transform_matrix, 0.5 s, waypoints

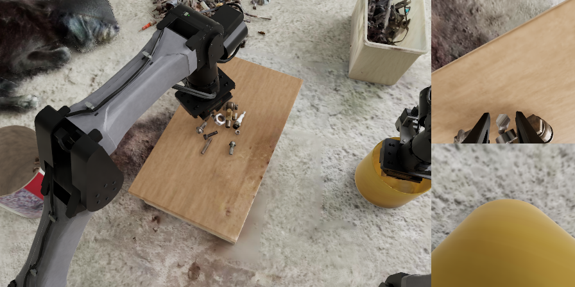R 274 -377 56, 9 -2 -100, -26 -97 -1, 19. L 386 16 130, 8 -7 -99, 64 -76 11, 31. Camera 2 -3 723, 46 1 -89, 0 -100 -1
right matrix: 0.962 -0.259 0.086 0.274 -0.259 -0.966 -0.015 -0.377 0.087 -0.008 -0.996 0.056; gripper: 0.019
left matrix: 0.768 0.635 0.083 0.386 0.640 -0.765 -0.069 0.016 0.019 0.106 -0.994 0.130; gripper: 0.031

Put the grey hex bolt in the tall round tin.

right matrix: 0.962 -0.258 0.087 0.274 -0.258 -0.966 -0.015 -0.377 0.088 -0.008 -0.996 0.056; gripper: 0.034
left gripper: 0.025
